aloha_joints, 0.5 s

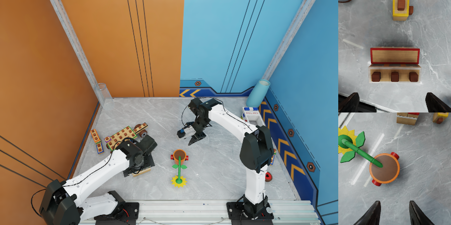R joints 31 115 102 -74 -29 -90, 296 -33 140, -21 43 -88, 86 51 5, 41. L joints -40 67 50 -67 -12 -60, 173 211 107, 22 10 -97, 37 -93 -1, 94. Camera -135 58 871, 65 1 -76, 0 -100 -1
[-0.692, 1.169, 0.868, -1.164, -0.218, -1.053, 0.99, 0.538, 2.005, 1.777, -1.296, -0.505, -1.565, 0.44]

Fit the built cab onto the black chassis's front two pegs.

[-0.660, 1.184, 0.788, -1.043, -0.218, -1.021, 1.00, 0.538, 2.005, 1.777, -1.296, -0.505, -1.565, 0.43]
